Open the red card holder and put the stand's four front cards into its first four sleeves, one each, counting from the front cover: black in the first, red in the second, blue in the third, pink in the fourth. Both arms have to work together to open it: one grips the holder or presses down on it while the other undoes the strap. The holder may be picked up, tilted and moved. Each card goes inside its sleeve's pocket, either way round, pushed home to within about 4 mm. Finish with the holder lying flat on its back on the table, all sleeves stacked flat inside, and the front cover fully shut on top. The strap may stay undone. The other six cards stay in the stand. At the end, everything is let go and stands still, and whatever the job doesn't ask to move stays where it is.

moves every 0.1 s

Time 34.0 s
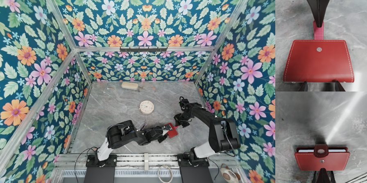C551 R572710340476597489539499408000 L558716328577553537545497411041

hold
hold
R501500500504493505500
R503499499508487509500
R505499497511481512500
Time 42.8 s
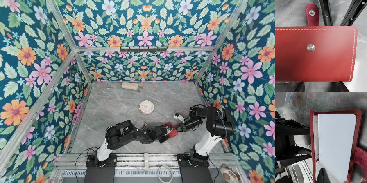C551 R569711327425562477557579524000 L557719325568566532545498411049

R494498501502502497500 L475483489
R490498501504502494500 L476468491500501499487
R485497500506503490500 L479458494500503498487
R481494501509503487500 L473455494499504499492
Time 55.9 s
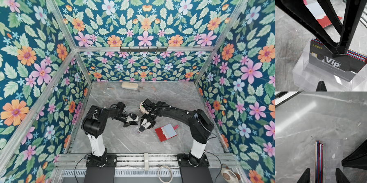C551 R511703328456586475424480562039 L500709338586547479479495402000

R504509495500499509500 L497504501
R502505497501499511500 L498504501
R500502499502498510500 L498504501
R499501499502498508500 L498504501
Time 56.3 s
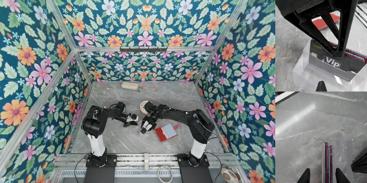C551 R512708327452584474426477563039 L500709338586547479479495402000

R498502499502498506500 L497504501
R500504499502499504500 L498504501
R502504498501499503500 L498504501
R503505497 L498504501
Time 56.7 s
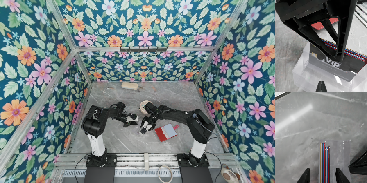C551 R511709328450583476426473562039 L500709338586547479479495402000

R503507497 L497504501
R503508496 L498504501
R505506495 L498504501
R507505494 L498504501
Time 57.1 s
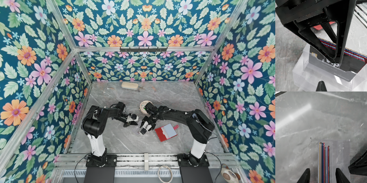C551 R511710328449583477426472562039 L500709338586547479479495402000

R509505492 L497504501
R509503492 L497504501
R507501493 L498504501
R505498495 L498504501
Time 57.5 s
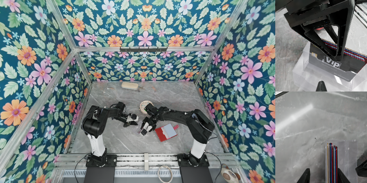C551 R512712327450583476426473562039 L500709338586547479479495402000

R504497496 L498504501
R505497496 L498504501
R505497496 L498504501
R504497497 L498504501
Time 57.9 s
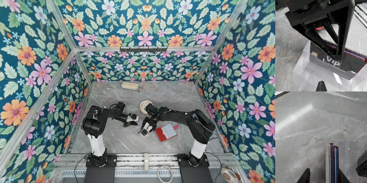C551 R513712326449583476426472561039 L500709338586547479479495402000

R503497497 L497504501
R502498497 L497504501
R502500498 L497504501
R502501498 L497504501
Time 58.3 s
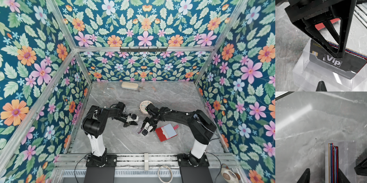C551 R513711326448582476426471561039 L500709338586547479479495402000

R502501498 L497504501
R502501498 L497504501
R502501499 L497504501
R502501499 L497504501
R502501499 L497504501
L498504501
R501500499500500500495 L497504501
R502498499500500500495 L497504501
R502497499 L497504501
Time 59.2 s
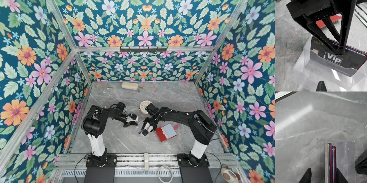C551 R514711325449582475426472561035 L499711338585549479480493402000

R501496499 L498502501
R499495501 L502493504503500498500
R498494502 L505486507504500495500
R497493503 L505486507504500494500
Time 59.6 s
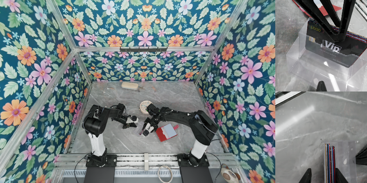C551 R515710324450582474426474562035 L498714336582553478480490403000

R497493503 L505486507504500494500
R497493503502500502495 L505486507504500495500
R497492503502500502495 L505487506503500495500
R497492504 L504489505502500496500
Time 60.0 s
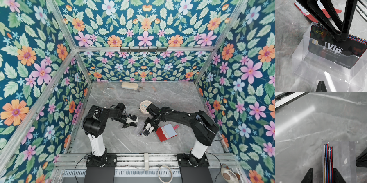C551 R515709324450583474426474562031 L499712337583551479480493402000

R497492504 L503493503501500497500
R496492504 L502497501
R496492504502500502500
R496491504502500502500
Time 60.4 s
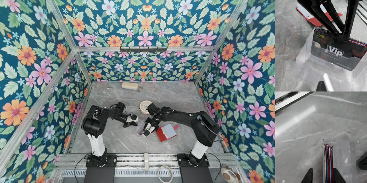C551 R516709323450583473425475562031 L499711338585549479480494402000

R495491504503500502500
R494492505503500503500
R493493506503500503500
R494494507503500503500
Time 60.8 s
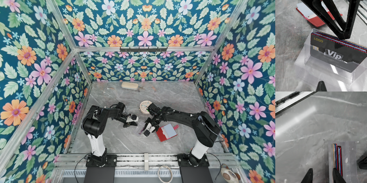C551 R517708323451583473425475562031 L499711338585549480480494402000

R494495506503500503500
R493495506503500503500
R493495506503500503500
R494495506503500503500
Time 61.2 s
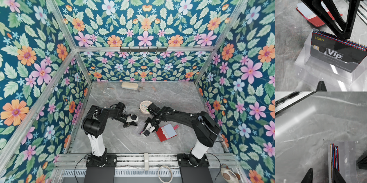C551 R516708323450583474426475562031 L499711338585549480480494402000

R494495506502500502500
R495495505
R496497503
hold
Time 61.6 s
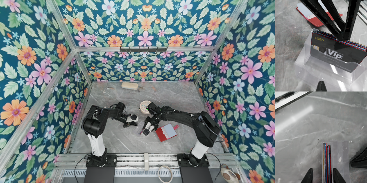C551 R515706325448582475426472561031 L499711338585549480480494402000

R501502499
R501502499
R501502499
R501502499
R501502499
R501502499
R501502499
R501502499
R501502499
R502495499500500500506 L499494496
R503488499500499500506 L498487492
R498484502500500497505 L503483490
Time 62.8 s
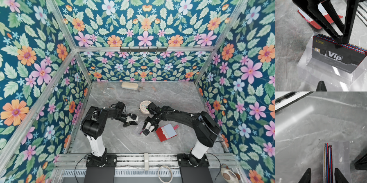C551 R515706324449582475426473561036 L500707338585549481480498402000

R493480507500500494500 L508486488
R490482509501501493500 L509496486495500502500
R495493507500502491500 L506504488494500502500
R501505501498502488500 L502508491495499502500
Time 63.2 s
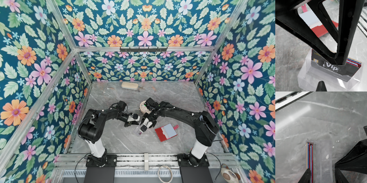C551 R511698328449583477426472561036 L502703337585548481479497402000

R502507501497502488500 L501508493497499502500
R501505503499502490500 L502508493498499502500
R502504502500502492500 L501507494
R505506500500502493500 L500506495
